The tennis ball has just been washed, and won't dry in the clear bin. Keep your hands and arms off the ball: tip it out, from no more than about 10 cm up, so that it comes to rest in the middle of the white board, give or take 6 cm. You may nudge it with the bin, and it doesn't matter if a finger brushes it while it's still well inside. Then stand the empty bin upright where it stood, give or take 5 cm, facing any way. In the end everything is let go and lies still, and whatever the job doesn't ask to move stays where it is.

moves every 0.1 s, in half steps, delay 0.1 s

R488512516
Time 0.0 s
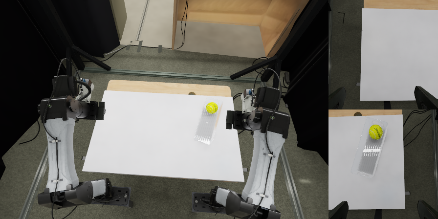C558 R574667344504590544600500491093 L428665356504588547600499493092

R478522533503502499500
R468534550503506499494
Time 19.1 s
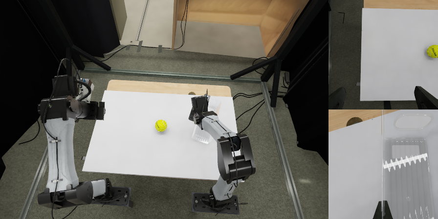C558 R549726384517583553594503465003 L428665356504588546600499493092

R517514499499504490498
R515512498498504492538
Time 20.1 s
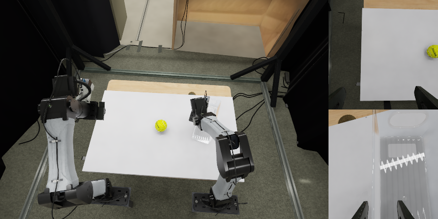C558 R551729382522583551593497464040 L428665356504588546600499493092

R482374483511500502500
R477344496520500505500
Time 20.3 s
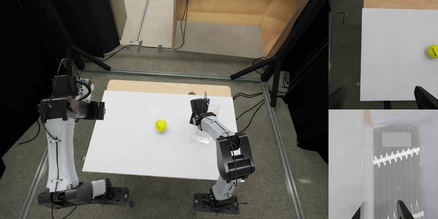C558 R552728377524586545593493465040 L428665356504588546600499493092

R476340505524502507500
R482376503519504507500
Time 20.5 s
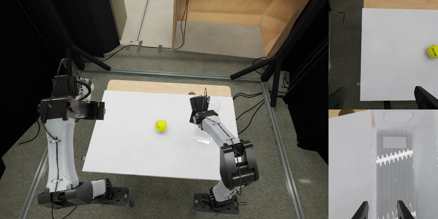C558 R550718375523585547594493466040 L428665356504588546600499493092

R484408504518504506500
R490436506515504506500
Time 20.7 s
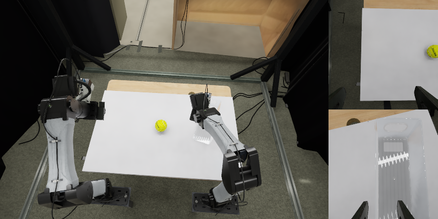C558 R549711375523584548594494465040 L428665356504588546600499493092

R491448507513504505500
R492448509513504505500
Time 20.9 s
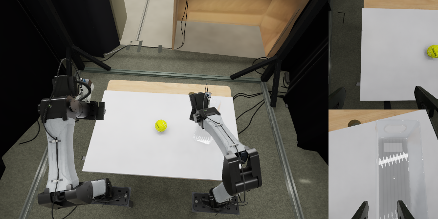C558 R549710375523584549593494465040 L428665356504588546600499493092

R492448509513502505500
R491448511515502506500
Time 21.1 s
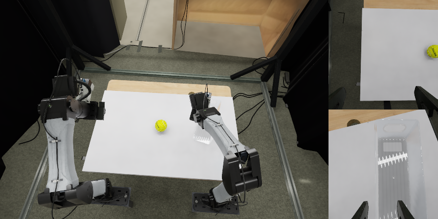C558 R549710374524584548593494465040 L428665356504588546600499493092

R491450511512502507500
R492458509510502506500
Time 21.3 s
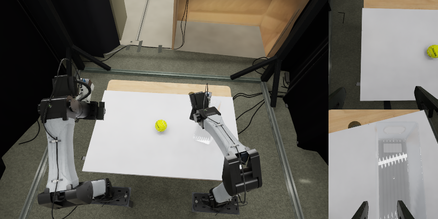C558 R549708375524584550593495464040 L428665356504588546600499493092

R494476506507502504500
R496494500
